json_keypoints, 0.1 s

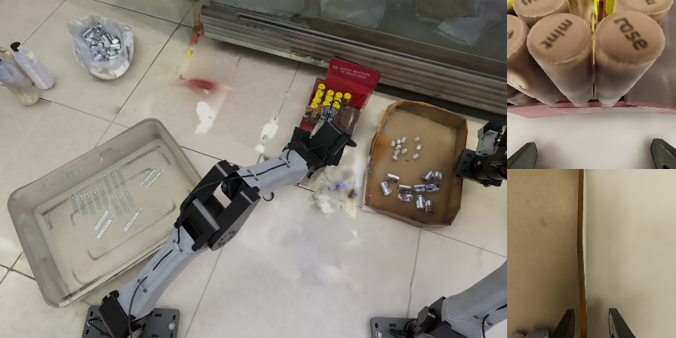R 402 -494 38, 42 -12 -90, -30 -95 -2, 29. L 487 -117 15, 73 -20 -66, -29 -96 -3, 92. Camera -2 52 800, 45 1 -90, 4 -100 1
{"right": {"points": [350.8, -479.5, 145.5, 409.2, -470.0, 38.1, 394.3, -517.2, 37.3]}, "left": {"points": [399.4, -93.2, 94.4, 470.4, -170.5, 13.5, 502.8, -63.2, 17.1]}}

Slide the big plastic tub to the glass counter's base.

{"right": {"points": [350.0, -477.0, 156.7, 411.8, -462.3, 51.6, 396.6, -511.7, 48.5]}, "left": {"points": [373.0, -66.5, 133.2, 445.6, -144.7, 54.8, 474.5, -36.3, 53.7]}}
